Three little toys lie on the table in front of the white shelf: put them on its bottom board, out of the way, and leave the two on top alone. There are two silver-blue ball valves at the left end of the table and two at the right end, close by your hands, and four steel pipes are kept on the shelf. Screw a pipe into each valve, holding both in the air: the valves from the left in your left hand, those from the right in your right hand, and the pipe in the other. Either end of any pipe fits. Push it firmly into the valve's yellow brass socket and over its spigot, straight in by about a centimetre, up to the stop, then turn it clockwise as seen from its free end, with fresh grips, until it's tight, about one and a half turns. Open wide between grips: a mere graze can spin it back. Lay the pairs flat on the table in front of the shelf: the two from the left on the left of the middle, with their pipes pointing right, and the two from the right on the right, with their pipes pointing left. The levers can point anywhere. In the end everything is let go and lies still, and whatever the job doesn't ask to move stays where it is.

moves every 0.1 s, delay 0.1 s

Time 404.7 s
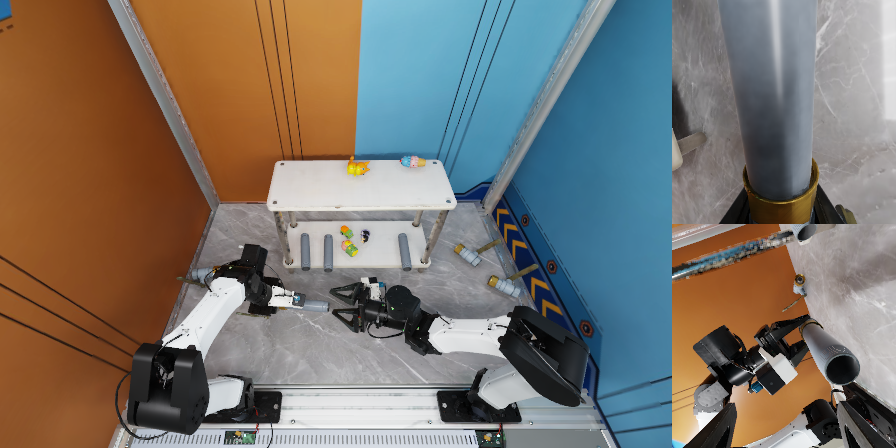C550 R496679336410523537512595470074 L452705345522596518486521403041

R533518513512506472483 L499525471493489510490
R533512517513507473490 L500518466494492509490
R534508519514507473500 L501512463496493508490
R536507519514507473500 L504507462497493508490
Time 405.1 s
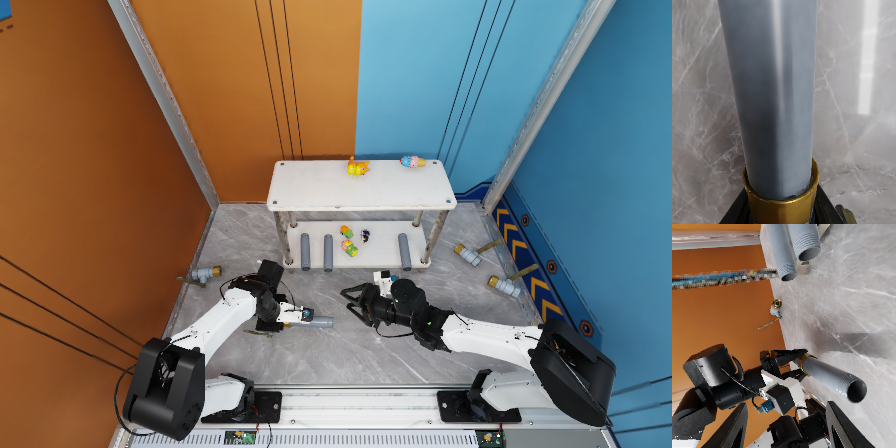C550 R504683340419538545533592481058 L454713335514598511490513401041

R537508519514507473500 L505507460496493508490
R537507518514508473500 L504515465495492509490
R537506519514508474500 L501523471494491511490
R538503519515508474500 L495524483496491510490
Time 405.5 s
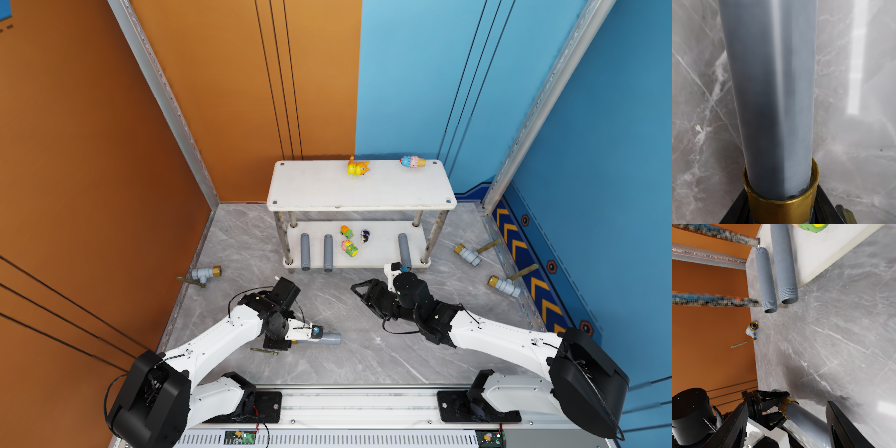C550 R513686345433550555554584491058 L459716323510599507492508401041

R539501520515508475500 L492523493499492508490
R539499520515509475500 L491514501502494506490
R538498520516509475500 L491507503503497505490
R538497521516509475500 L492502503502498505490
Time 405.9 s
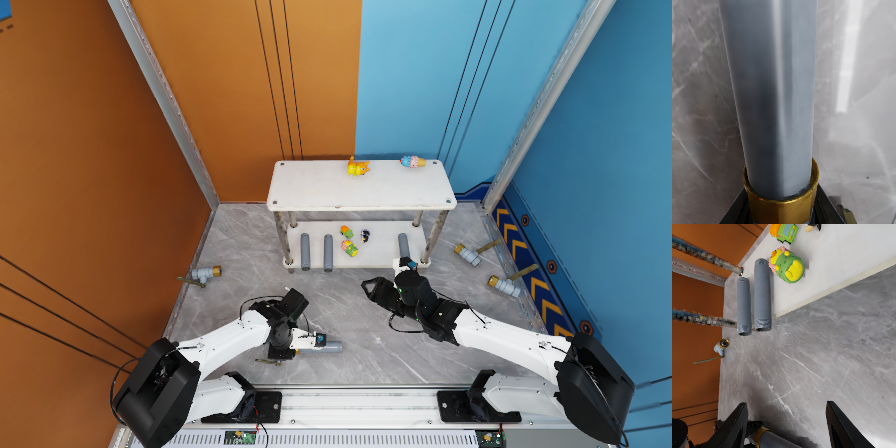C550 R522688350449555566572569498058 L459721321506600506498506400041

R539496521516509475500 L491502500501499505490
R540494522516509475500 L490501498500500506522
R539494521516509475500 L490500498500500506522
R539495520516509475500 L490488496499500505520
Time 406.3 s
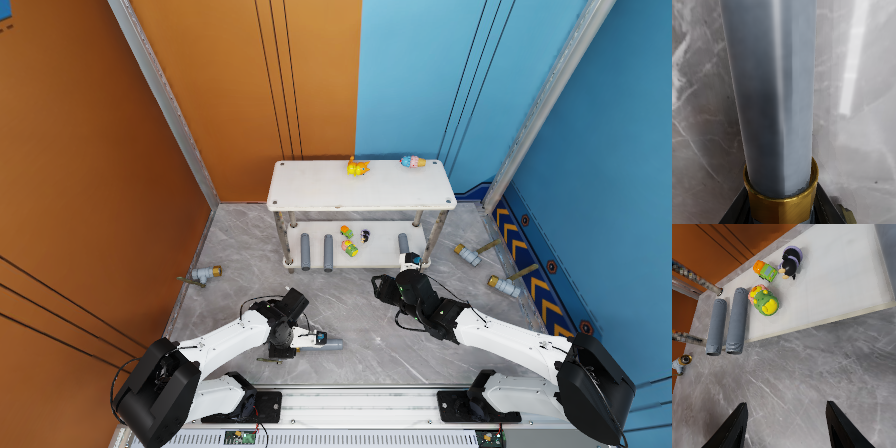C550 R531689357466554577586551502058 L459721322506599508499508400061

R540497519516509475500 L490477494499500505500
R538499518515509477500 L487466495497500505500
R535501516513508479500 L481463495495500507500
R531501514511508481500 L477467494493500508500
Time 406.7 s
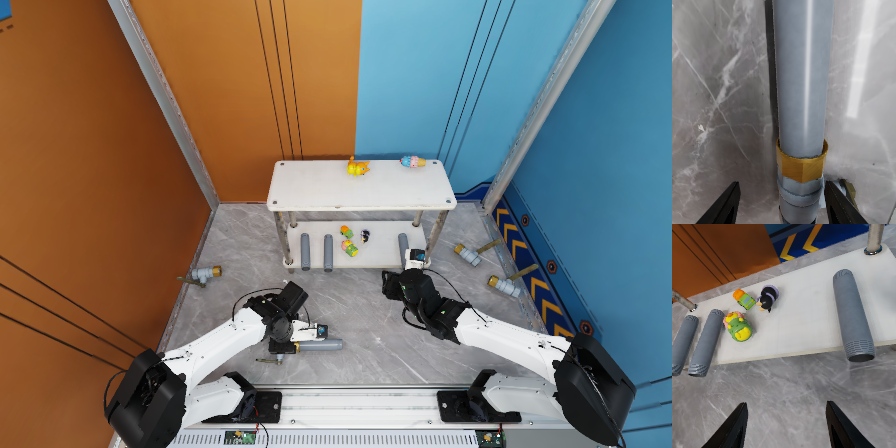C550 R540689362482548586595531503058 L461710326509599513500513401061

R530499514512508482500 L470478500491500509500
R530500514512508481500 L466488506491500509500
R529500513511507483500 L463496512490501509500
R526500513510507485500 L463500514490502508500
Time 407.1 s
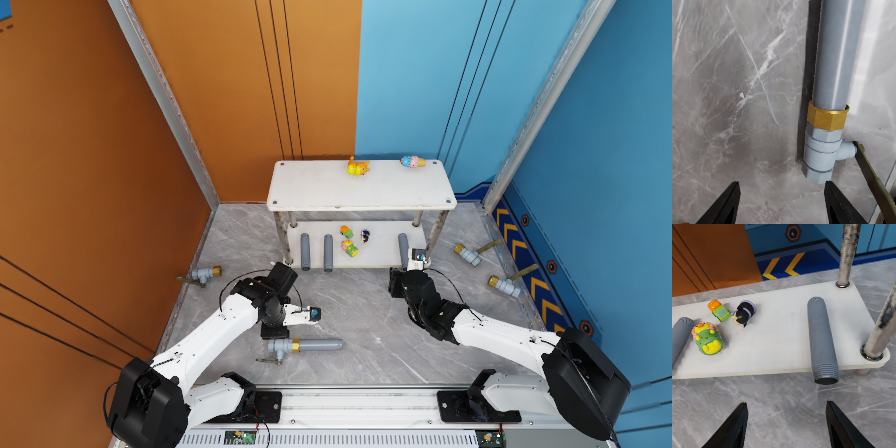C550 R547690366494541591599513501058 L454701333505599512506512401061

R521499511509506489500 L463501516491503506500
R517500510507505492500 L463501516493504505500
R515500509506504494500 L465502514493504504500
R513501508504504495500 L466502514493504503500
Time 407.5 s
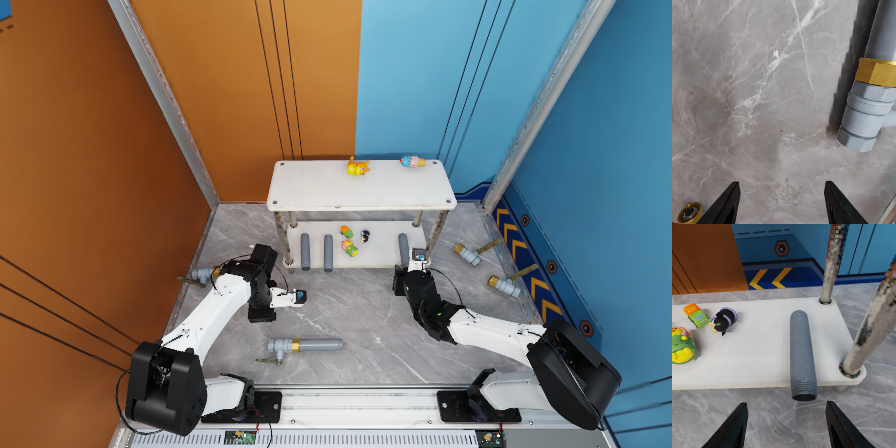C550 R551691370500535594600504499058 L442700342502599511509511401061

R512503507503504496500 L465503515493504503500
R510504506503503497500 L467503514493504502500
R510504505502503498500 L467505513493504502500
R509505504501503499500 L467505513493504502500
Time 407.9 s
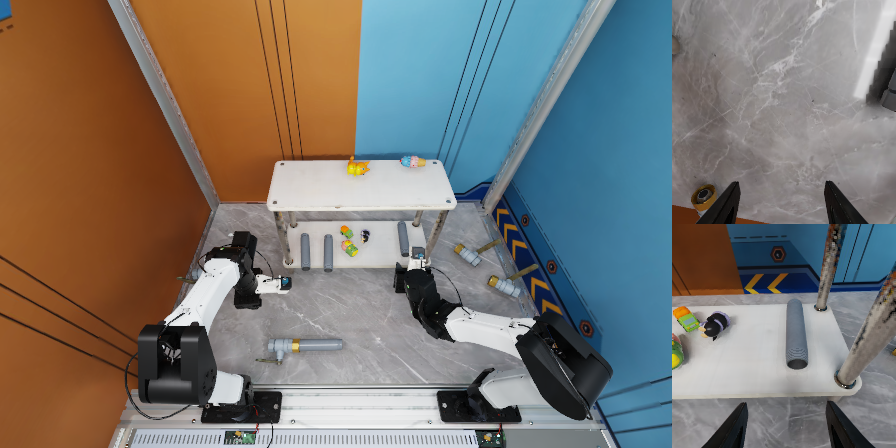C550 R552692372502533594600500498058 L431698351500599511510511401061

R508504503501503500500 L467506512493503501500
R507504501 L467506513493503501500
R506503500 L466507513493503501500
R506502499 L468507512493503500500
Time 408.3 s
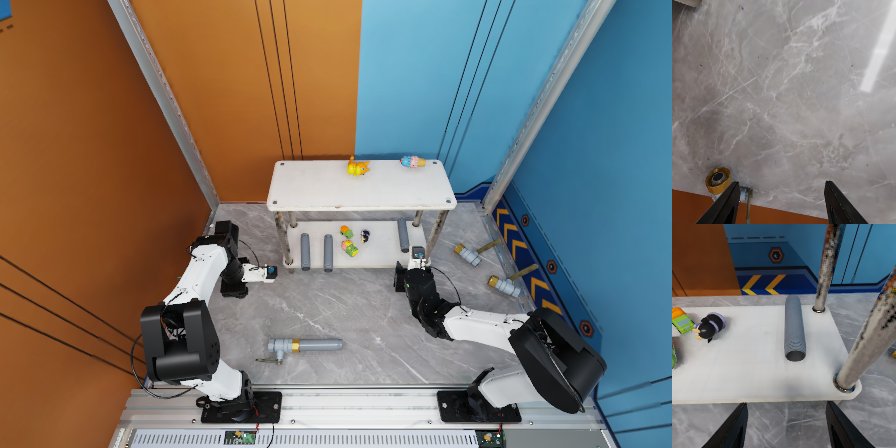C550 R552692374502532595600500498058 L420698360498599511512511401061

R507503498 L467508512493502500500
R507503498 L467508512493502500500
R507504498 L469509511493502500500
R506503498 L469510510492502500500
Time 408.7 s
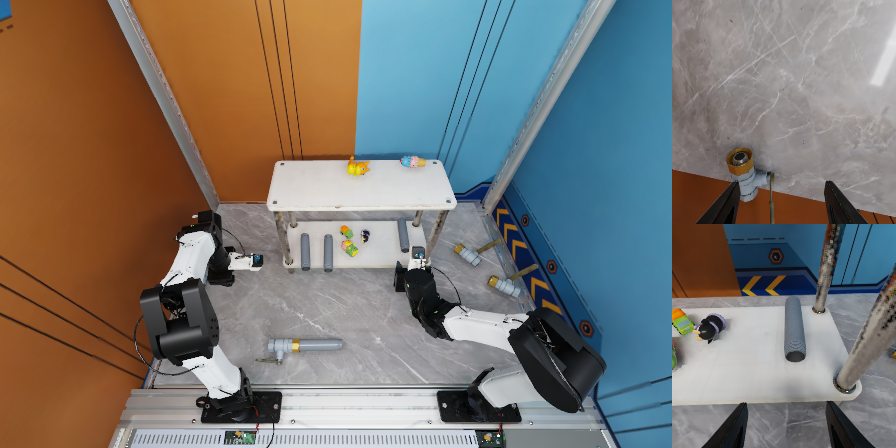C550 R553693373503532595600500497058 L408697369496599513513514402061

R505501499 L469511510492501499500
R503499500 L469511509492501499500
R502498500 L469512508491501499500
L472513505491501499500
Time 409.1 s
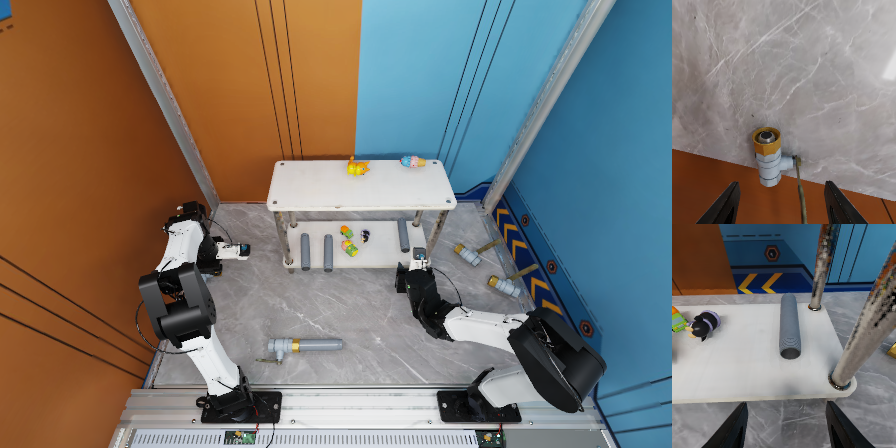C550 R554693373504533594600499496058 L396697378494599515515515402061

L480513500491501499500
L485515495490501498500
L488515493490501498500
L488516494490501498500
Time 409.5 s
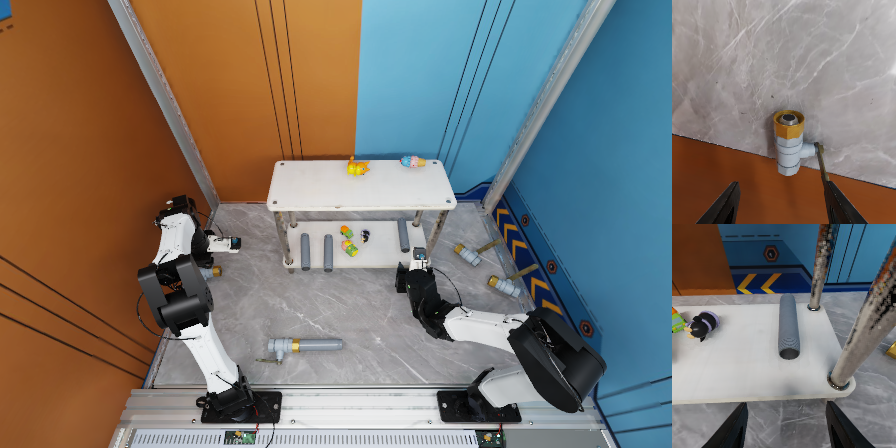C550 R554693373504533594600499496058 L389696384493599515516516403061

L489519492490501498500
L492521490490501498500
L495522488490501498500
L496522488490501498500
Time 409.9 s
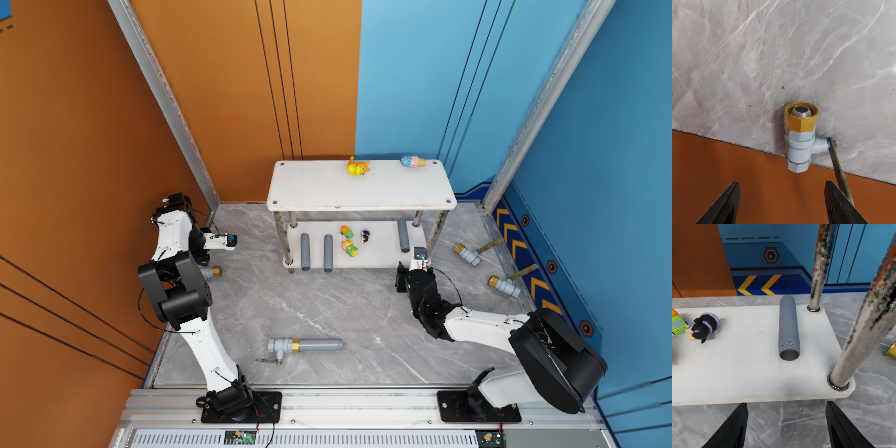C550 R554693373504532595600500496058 L386698385493599514516515403061

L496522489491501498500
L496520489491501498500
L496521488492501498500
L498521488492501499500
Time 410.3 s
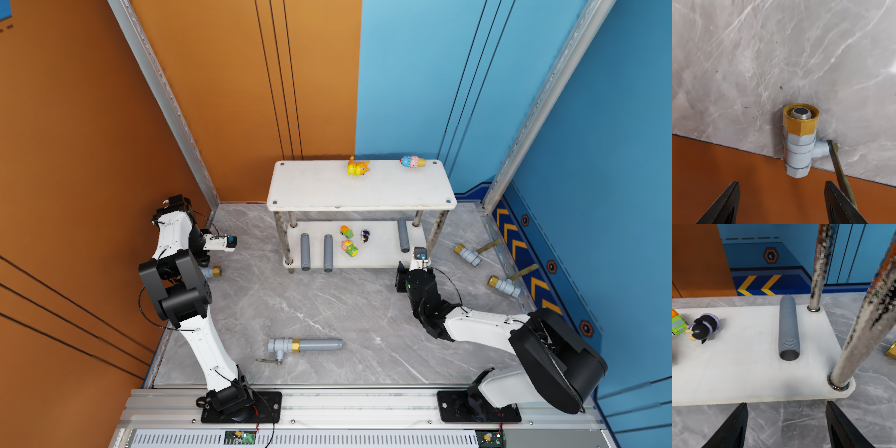C550 R554693373504532595600500495058 L385700386493599513517514402061

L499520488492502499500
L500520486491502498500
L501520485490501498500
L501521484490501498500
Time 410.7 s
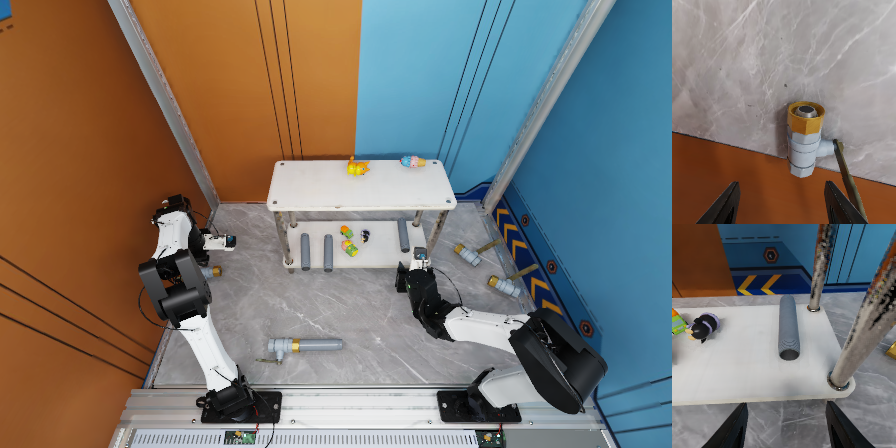C550 R554693373504532595600500495058 L385700387493599514516515403061

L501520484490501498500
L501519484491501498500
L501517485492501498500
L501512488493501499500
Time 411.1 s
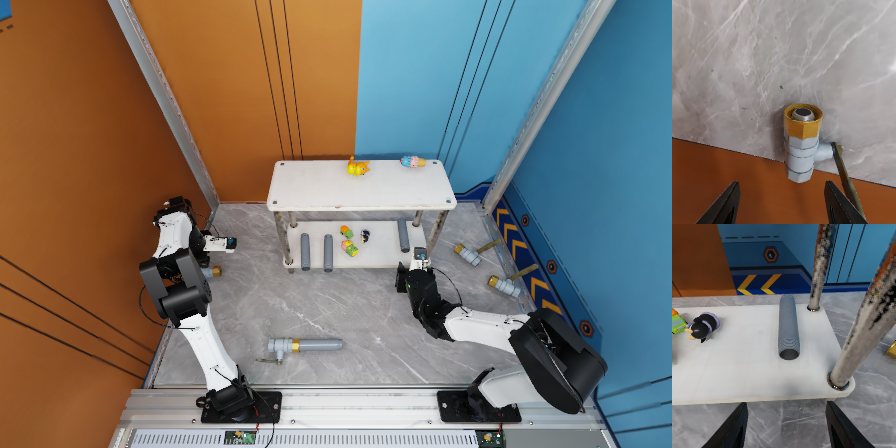C550 R554693373504532595600500495058 L384704385494599510516511402061

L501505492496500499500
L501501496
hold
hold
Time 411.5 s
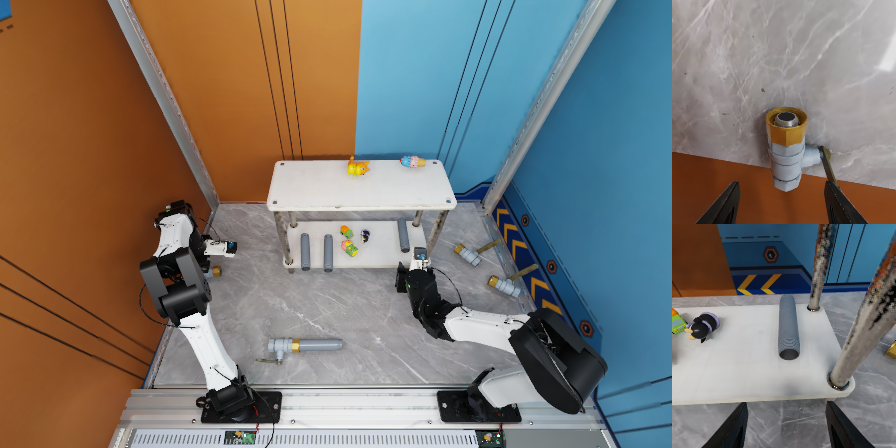C550 R554693373504532595600500495058 L385706383494600507515507401061

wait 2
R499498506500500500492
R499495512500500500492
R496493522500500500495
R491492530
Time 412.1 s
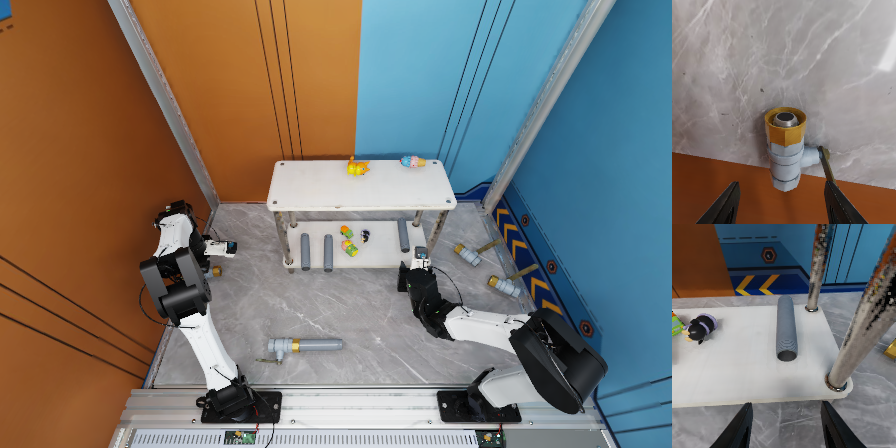C550 R555691375506532595600501494050 L385706383494600506516507401061

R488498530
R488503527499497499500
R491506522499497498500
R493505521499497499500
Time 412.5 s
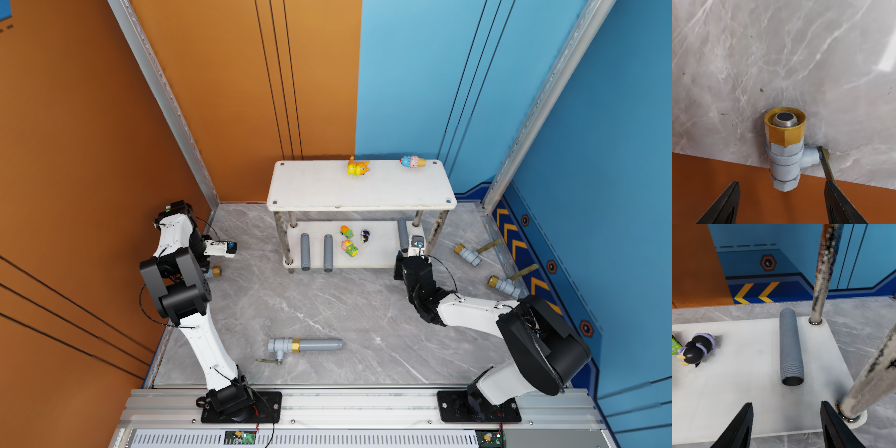C550 R553692383507533594600500493050 L385706383494600506516507401061

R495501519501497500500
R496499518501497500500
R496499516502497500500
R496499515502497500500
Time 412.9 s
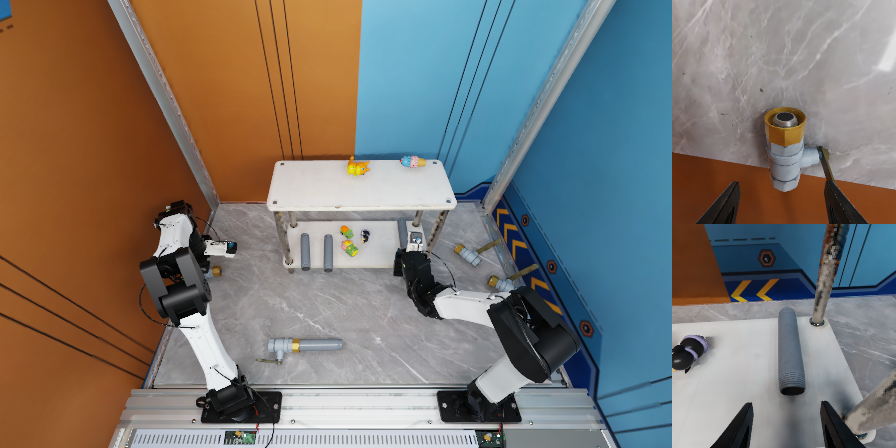C550 R554693387507534594600500493050 L385706383494600506516507401061

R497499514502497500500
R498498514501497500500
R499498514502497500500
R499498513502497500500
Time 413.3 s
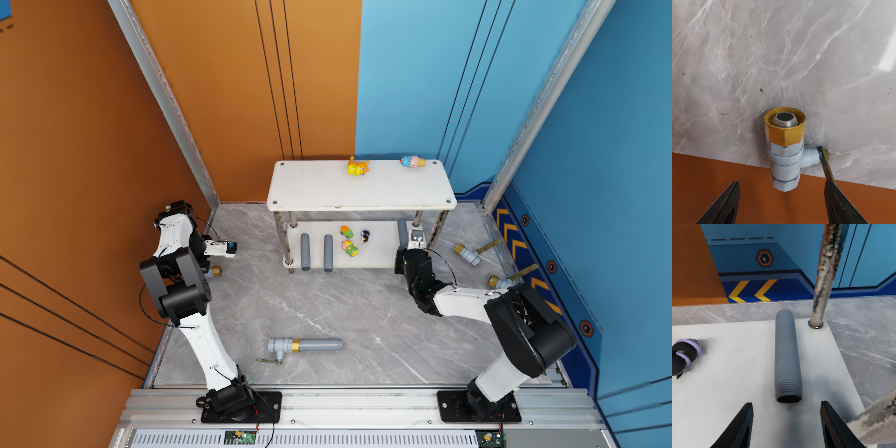C550 R556693389507533594600500493050 L385706383494600506516507401061

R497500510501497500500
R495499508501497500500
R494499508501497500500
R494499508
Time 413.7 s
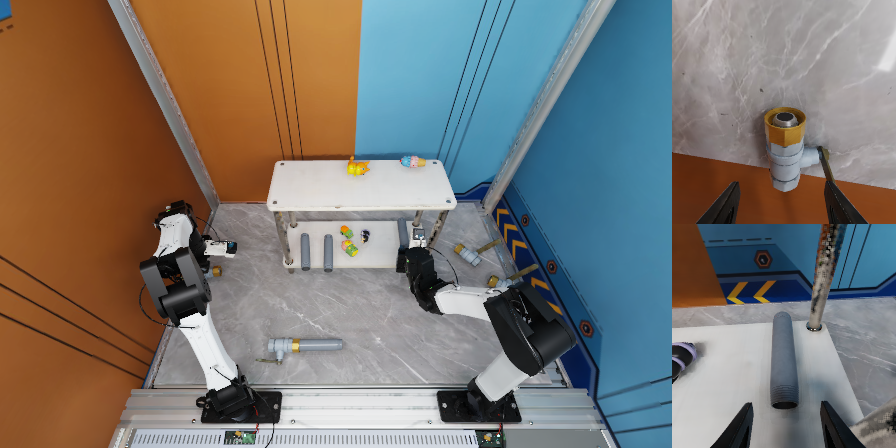C550 R556694390506534594600501493050 L385706383494600506516507401061

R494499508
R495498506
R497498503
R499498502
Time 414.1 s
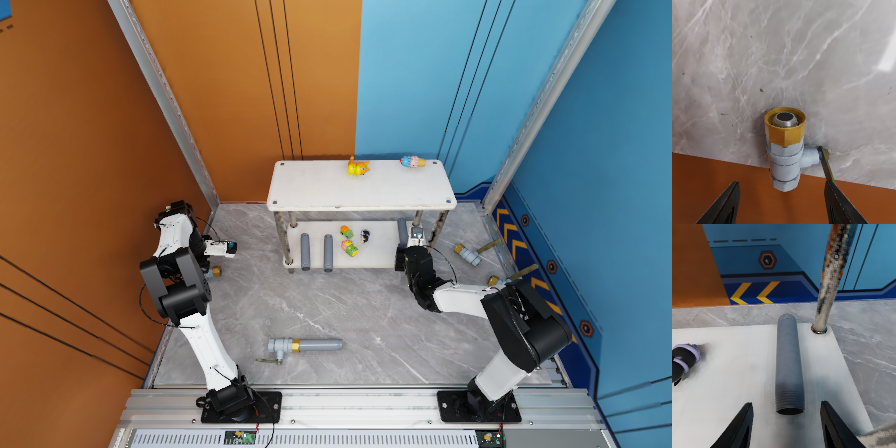C550 R555693391504533594600501495050 L385706383494600506516507401061

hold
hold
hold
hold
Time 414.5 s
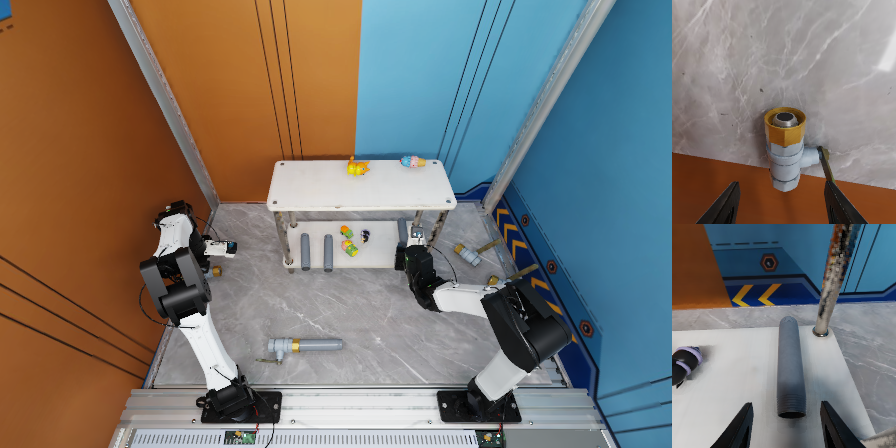C550 R555693392504533594600501496050 L385706383494600506516507401061

hold
R501505504500503500500 L499505501
R501509508500505500500 L498511501
R502516515500508500500 L497522501
R504520519501510500500 L495530502
R506519521502509501500 L494534504
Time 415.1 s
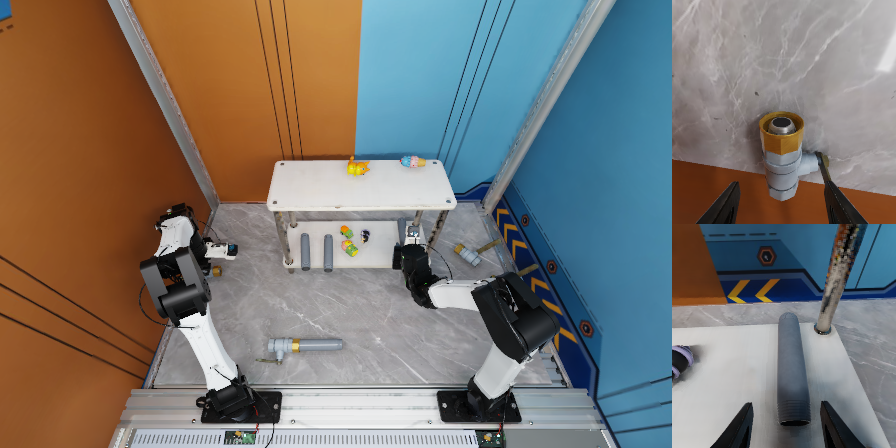C550 R554699396508534594600499492050 L385710382495600506516506402061

R507517520502508501500 L494535507
R508510516503506502500 L495533507
R507506513503504502500 L497532506
R505502507502503502500 L498526504
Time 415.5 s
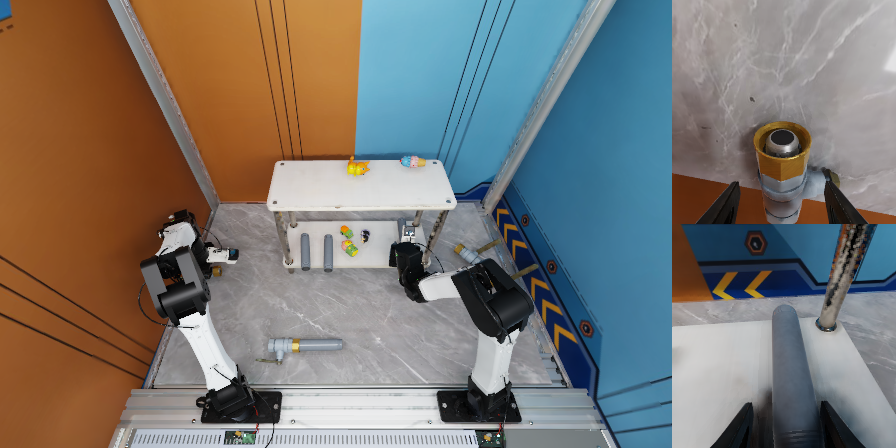C550 R555705402512534593599498488050 L383716383494599508516509402061

R503500503502503502500 L499520502
R501498501 L499516501
L500516499
L501516499497500499500
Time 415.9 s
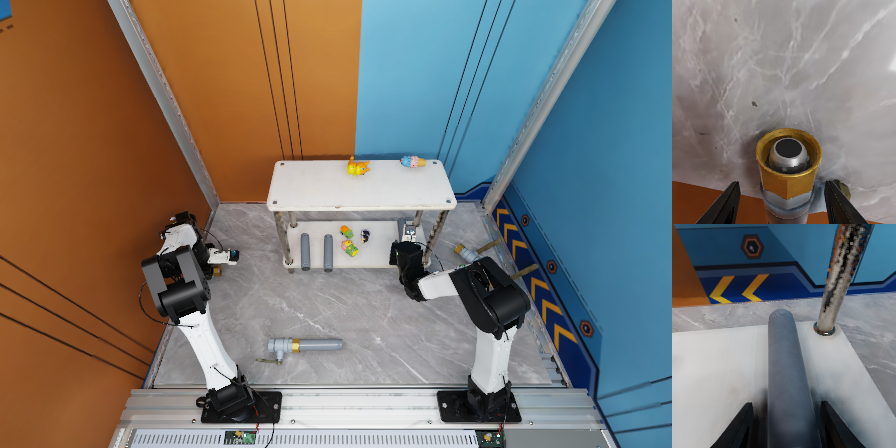C550 R556704403513533594599499487050 L383717384493599509516510402061

R502501499 L501516498497500499500
R502501499 L501514498497500499500
R502501499 L501509498
R501501499500501500460 L500503500499500500460
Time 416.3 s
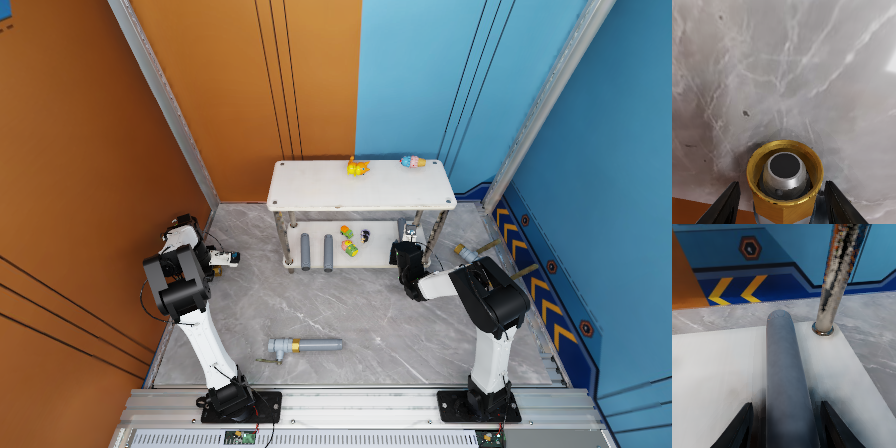C550 R556704403514532594599500485050 L383721383494600507516508402061

R501501499500500500460 L500499500500500500460
R501501499499500500466 L500499500500500500460
R500501499499500499467 L500499501500500500460
R500501499499499499467 L500499501500500500460
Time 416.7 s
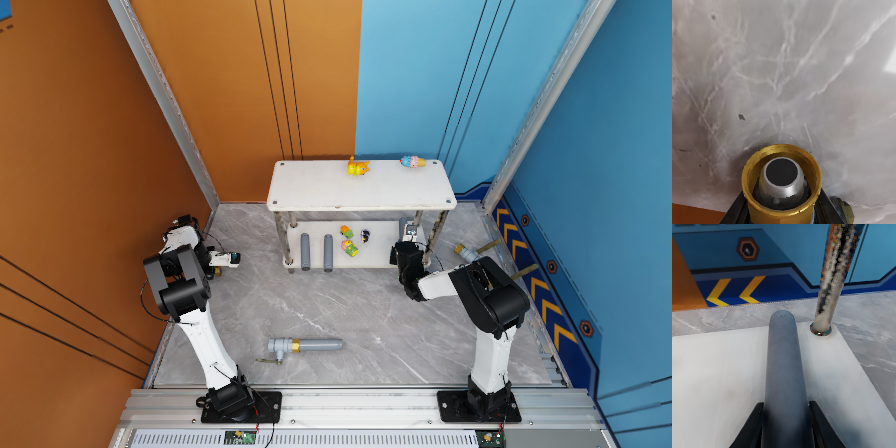C550 R556704403514532594599500485033 L383722383494600507516507402041

R500501499499500499467 L500499501500500500460
R500493500501500500490 L500487501
R499485500503500501490 L500476500
R500469502508501503490 L509458496503501500490
R499454503512502505490 L518442494506501501490
R498441497515502506490 L527439492509502502490
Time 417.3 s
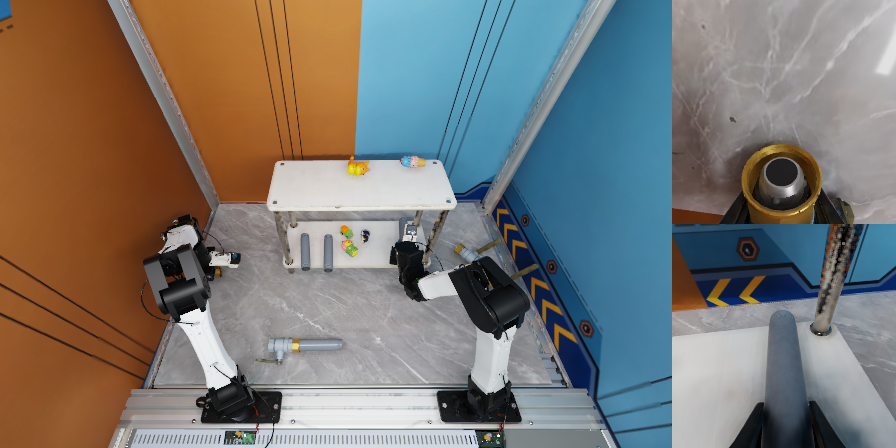C550 R557704403514532594599500485033 L385720381497600503516503401041

R497428491518503508490 L534439491512502502490
R494433477518503508490 L540448490513502501490
R493446466515502508490 L541459489512502500490
R494462461511502507490 L537465491513501500490
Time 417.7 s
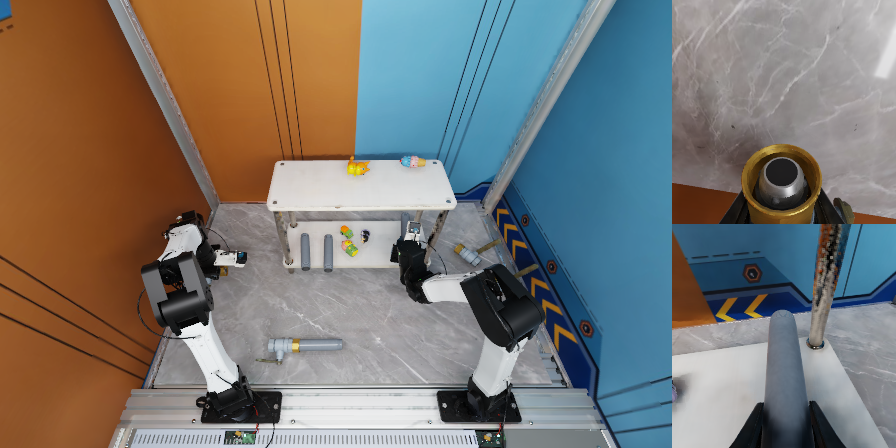C550 R555693396514526596599504485033 L398709375499600508512508401041

R495469460509501506490 L535466493514500500490
R495468460508500506490 L534464496515500500490
R494468460508499506490 L534463497516500500490
R490466464507493506490 L535464497515500500490
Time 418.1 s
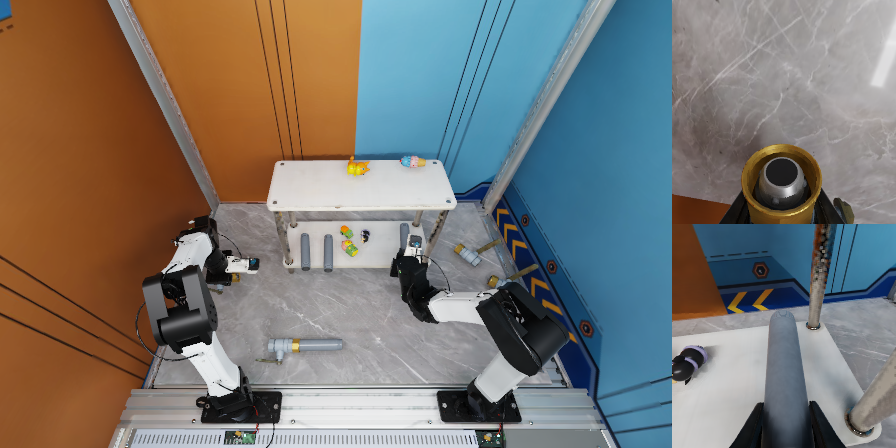C550 R552692382511527596599504488033 L410705369501599512509512401041

R486468467506487505490 L536467495515500499490
R483469473504481503490 L536468495514499499490
R478471478503475502490 L536469494514499498490
R473473481502472500490 L537469494514499498490
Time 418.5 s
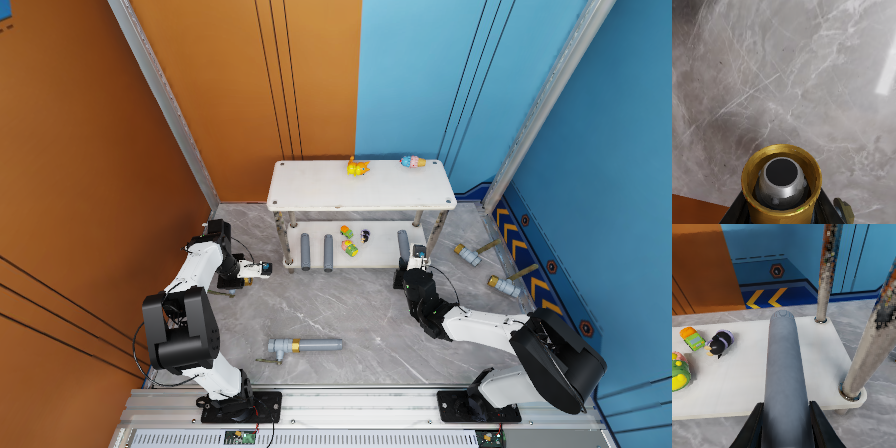C550 R550687372497527596600506501033 L422701363503598518507517402041

R472475482501470499490 L537469494514499497490
R472477481501469499490 L537470493514499497490
R473477480501469499490 L536470493514499497490
R471477479501468499490 L537471492514499497490
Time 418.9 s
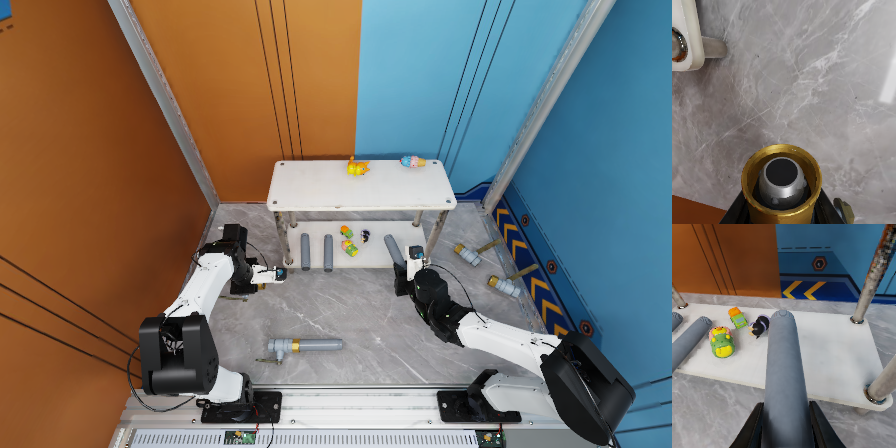C550 R544685367473533590596505527033 L434696358506597523504523403041

R470476478502467499490 L536471492514498497490
R469473478502467500490 L535472491513498497490
R468467479503467501490 L533473491513497497490
R467460480505466503490 L531474492513496497490
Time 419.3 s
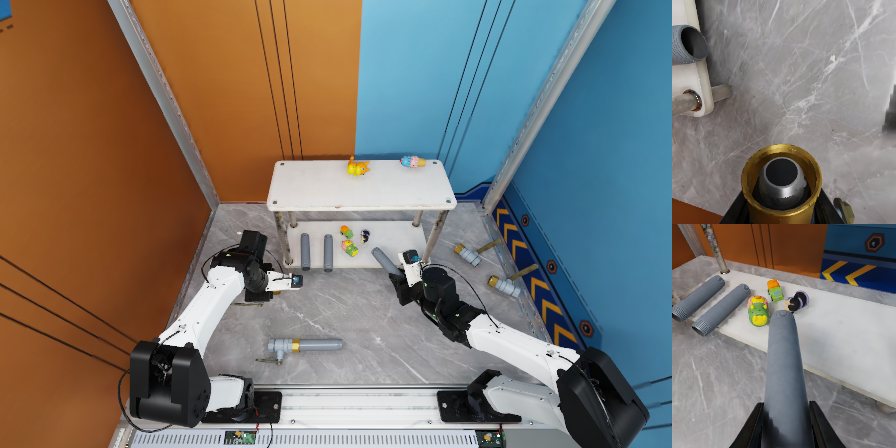C550 R539688360453544576586504551033 L448692353510596528501528404041

R467457480506466504490 L529474493513496497490
R468458478506465504490 L524475496512495497490
R468460476505465504490 L520476499512495497490
R468462475504465504490 L516477501512495498490
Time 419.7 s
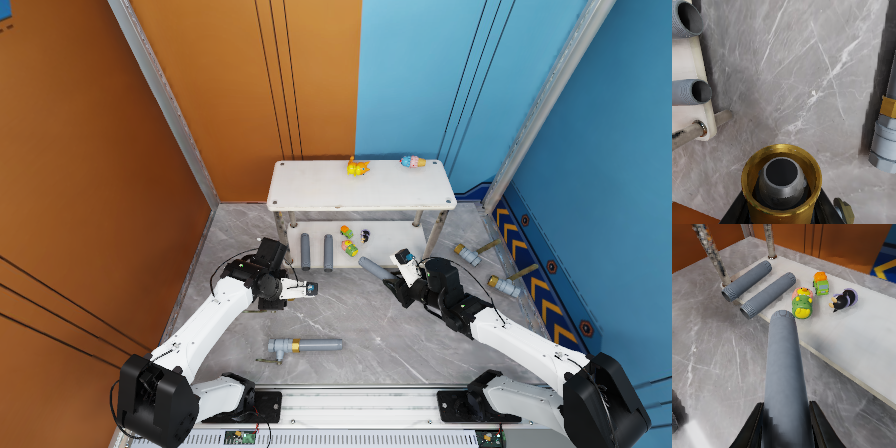C550 R533684354435548558569507572033 L458690347512594530500531405041

R469465474503465504490 L514477502512495498490
R470469473502465504490 L511478504512495497490
R472471472501464504490 L509478505512496497490
R472471471501465504490 L508478507512496497490
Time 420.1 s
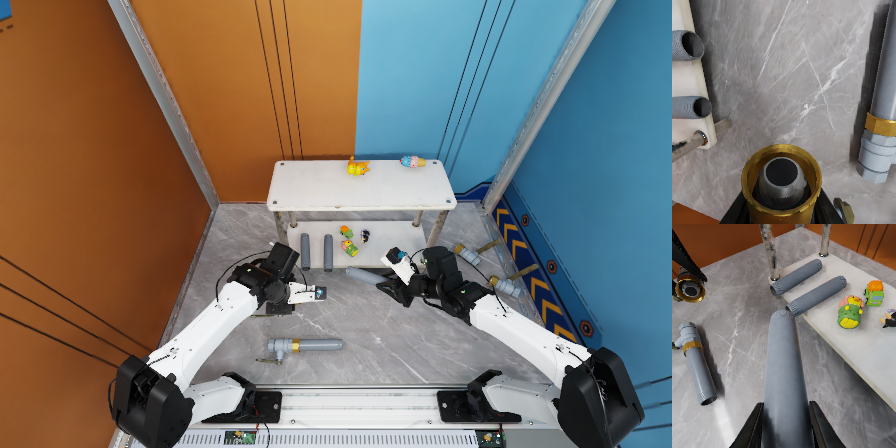C550 R526681349422552536548511587033 L462689345512594532500532405041

R473471471501465505490 L508479507512497497490
R473473472502469506490 L509478507511497497490
R473476475502473507490 L509478507512497496490
R476478477502479507490 L507477508512497496490
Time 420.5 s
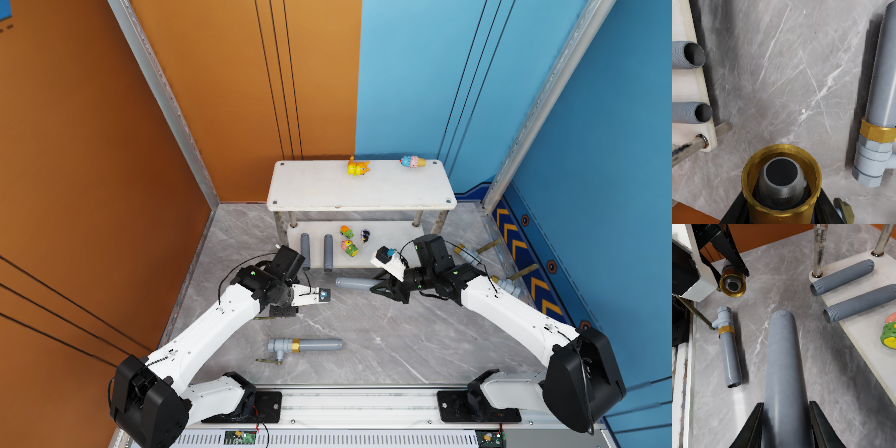C550 R521679345418555515527513595033 L464688343512594532499533405041

R479477481502483508490 L506477509512497496490
R481476485503486508490 L505478510512496496490
R480476488503488509490 L504478510511497496490
R480476489503489509490 L503478511511497496490
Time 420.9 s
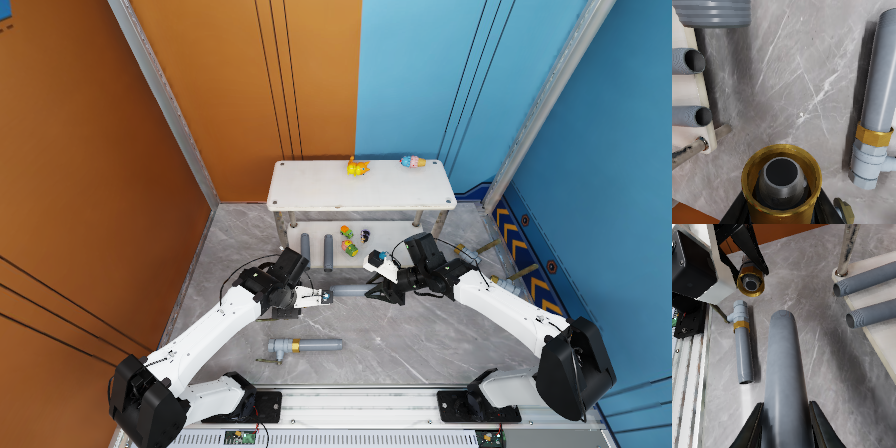C550 R518679343418556508519514597033 L466688342512594533500533406041

R480477490503490510490 L502478512511497496490
R480476492503491510490 L502478512511497496490
R480475494504492510490 L502478512512497496490
R482474495504493510490 L503480512511498496490
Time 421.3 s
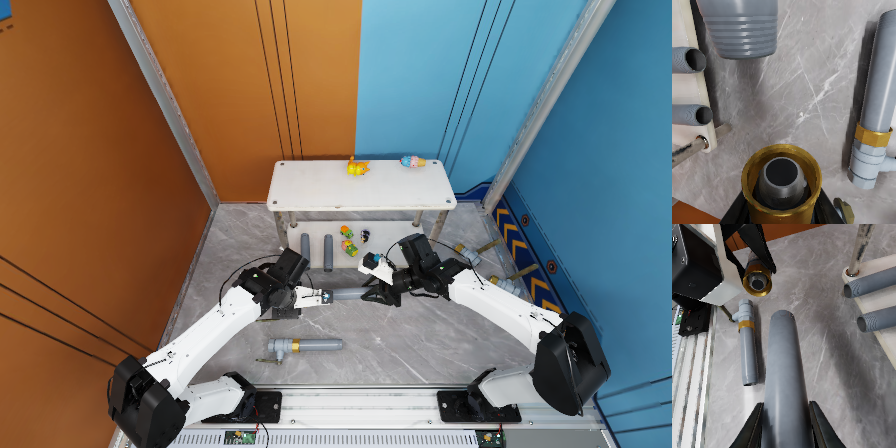C550 R515681341418557505516516597033 L465687342512593535501535406041

R485472496505493510490 L504484511509499497490
R488472497505494510490 L504490509505499498490
R488473497505494510490 L504493507503500499490
R489474497504494510490 L503495505
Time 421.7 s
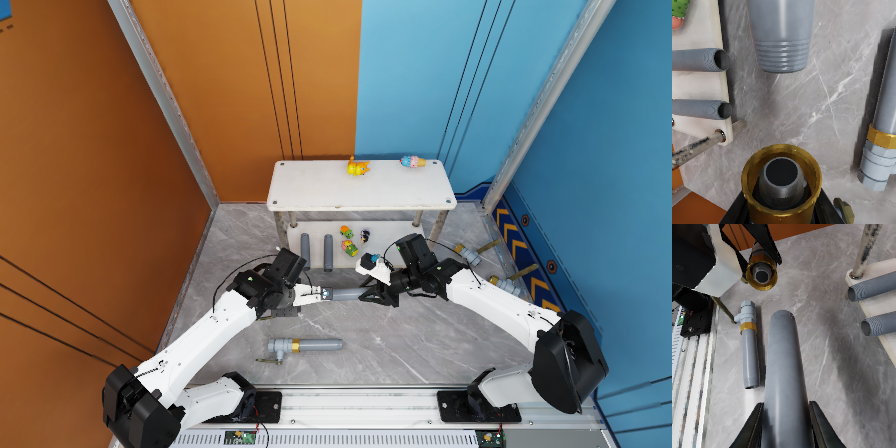C550 R514680341418557504516515598033 L466683344513590542503542409041

R489474497504494510490 L502498503
R490476496504494509490
R492481495502495508490 L500502500
R495487494501496505490 L500502500
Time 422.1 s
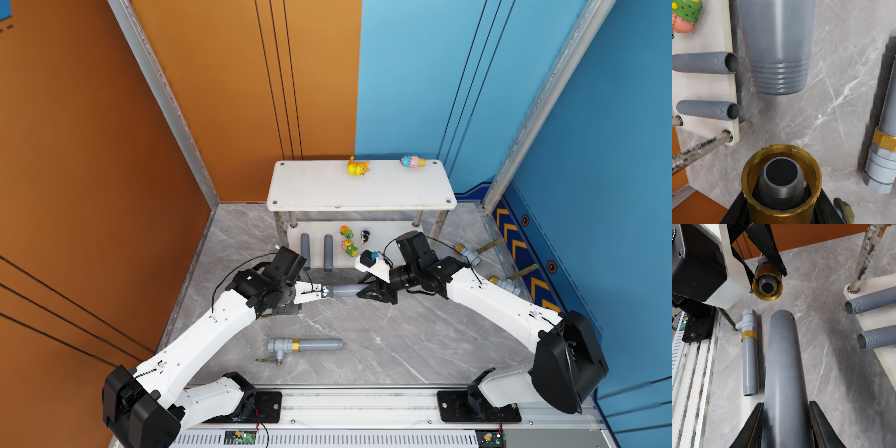C550 R512676341414552504512513598033 L466682345514589543503543410041

R498492495500497503490
R500495497
R501497498
R501498499
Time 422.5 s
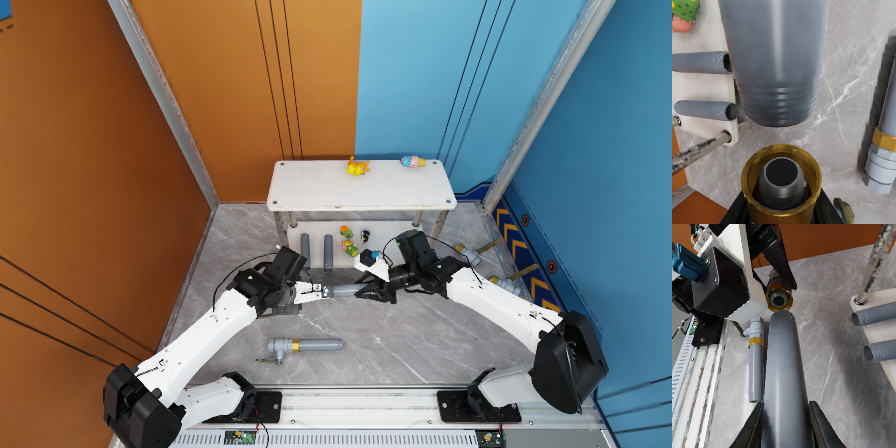C550 R511674340413549501509514599033 L466683345513590542503542409041

hold
hold
R501502500
R501502500
